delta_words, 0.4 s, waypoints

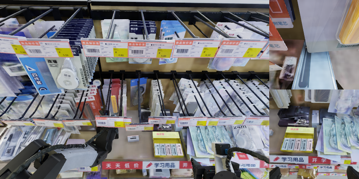R 259 522 182, -3 54 84, 100 -2 5, 93. L -122 663 413, -6 47 88, 100 0 7, 50. Camera 737, 1 70 72, 100 -2 0

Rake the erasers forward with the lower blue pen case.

R right 0 L right 6 down 17 near 74 tipnear 6 ccw 6 tipleft 2 close 40
